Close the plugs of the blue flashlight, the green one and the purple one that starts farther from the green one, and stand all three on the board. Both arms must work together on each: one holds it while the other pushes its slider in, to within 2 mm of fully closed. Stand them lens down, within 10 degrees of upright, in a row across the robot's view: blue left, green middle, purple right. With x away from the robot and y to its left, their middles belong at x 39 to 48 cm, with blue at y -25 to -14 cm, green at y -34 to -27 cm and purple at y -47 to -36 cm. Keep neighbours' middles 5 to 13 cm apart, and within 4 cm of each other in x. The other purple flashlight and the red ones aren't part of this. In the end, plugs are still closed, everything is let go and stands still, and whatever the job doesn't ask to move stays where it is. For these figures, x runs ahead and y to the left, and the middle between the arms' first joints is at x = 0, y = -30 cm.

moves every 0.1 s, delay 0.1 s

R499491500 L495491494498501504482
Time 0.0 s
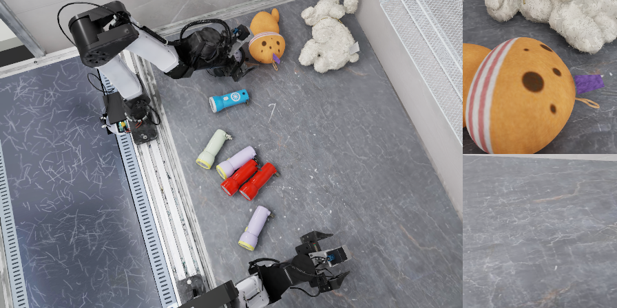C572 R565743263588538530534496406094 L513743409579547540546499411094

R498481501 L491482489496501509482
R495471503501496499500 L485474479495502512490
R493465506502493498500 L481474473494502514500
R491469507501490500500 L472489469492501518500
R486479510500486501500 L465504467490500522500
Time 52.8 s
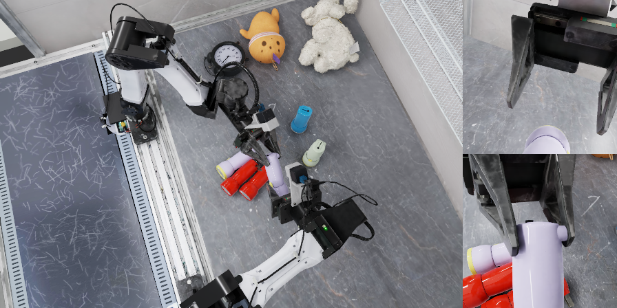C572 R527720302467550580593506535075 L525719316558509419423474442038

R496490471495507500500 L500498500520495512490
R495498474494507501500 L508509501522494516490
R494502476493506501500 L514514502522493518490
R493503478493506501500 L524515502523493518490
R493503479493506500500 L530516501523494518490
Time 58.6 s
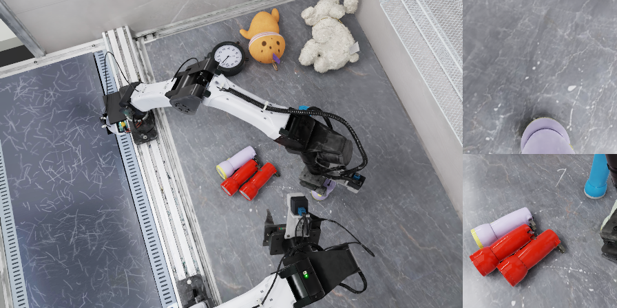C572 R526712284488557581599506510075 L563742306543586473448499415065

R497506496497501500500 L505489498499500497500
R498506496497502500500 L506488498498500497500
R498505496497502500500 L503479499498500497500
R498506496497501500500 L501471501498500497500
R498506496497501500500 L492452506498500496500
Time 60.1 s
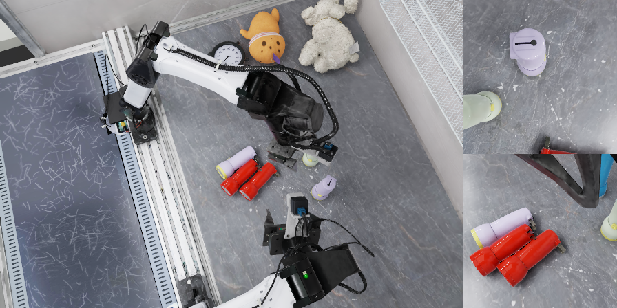C572 R526712284488557581599506510075 L541716316542587473448499415065

R498505496497501499500 L497483503498500496500
R498505496497501499500 L498482503498500496500
R498506496497502500500 L500479503498499495500
R498505496497502500500 L501477502498499494500
R498506496497502500500 L501477502498500494500
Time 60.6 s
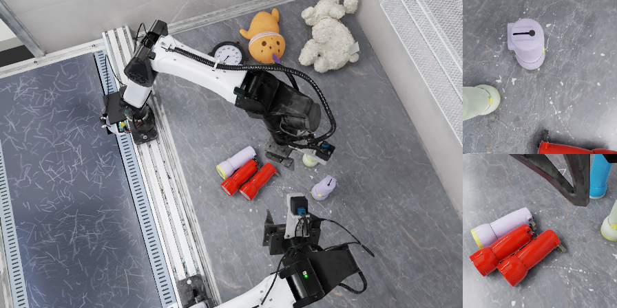C572 R526712284488557581599506510075 L539717316540588474448499415065

R498506496497501499500 L501477503498500494500
R498506496497501499500 L501477503497500494500
R498506496497501500500 L501477502497500494500
R498505496497502500500 L501477502497500494500
R498506496497502500500 L501476502498500494500
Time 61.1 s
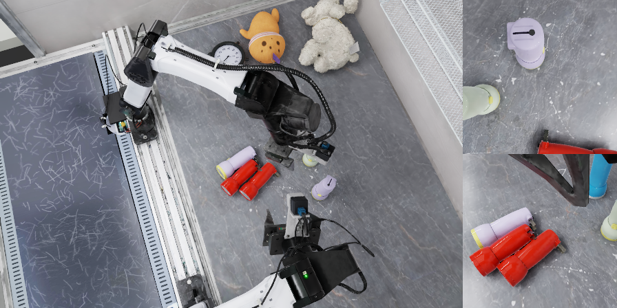C572 R526712284488557581599506510075 L539717316540588474448499415065

R498506496497502500500 L501476502498500494500
R498506496497501499500 L501476502498500494500
R498506496497501500500 L501476502497499494500
R498505496497501500500 L501476502497500494500
R498505496497502500500 L501476502497500494500
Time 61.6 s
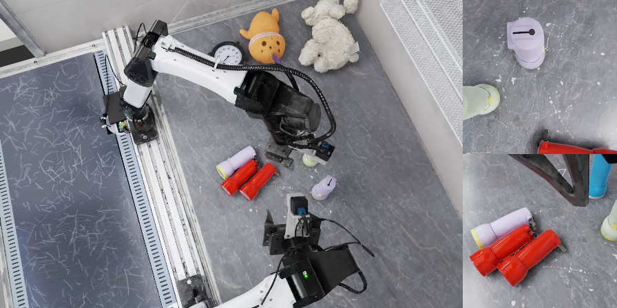C572 R526712284488557581599506510075 L539717316540588474448499415065

R498506496497502500500 L501476502498500494500
R498505496497502500500 L501476502498500494500
R498506496497501499500 L501476502498500494500
R498505496497501499500 L502476502497499494500
R498505496497501499500 L502476502497499494500
R498506496497502500500 L502476502497500494500
R498506496497502500500 L501476502498500494500
R498505496497502500500 L501476502498500494500
R498506496497501500500 L501476502498500494500
R498506496497501500500 L502476502497500494500
R498505496497501499500 L502476502497499494500
R498505496497502500500 L502476502497500494500
R498506496497502500500 L502476502498500494500
R498505496497502500500 L502476502498500494500
R498505496497501499500 L501476502498500494500
R498506496497501499500 L502476502497500494500
R498506496497501499500 L502475502497500494500
R498506496497502500500 L502475501497500494500
done
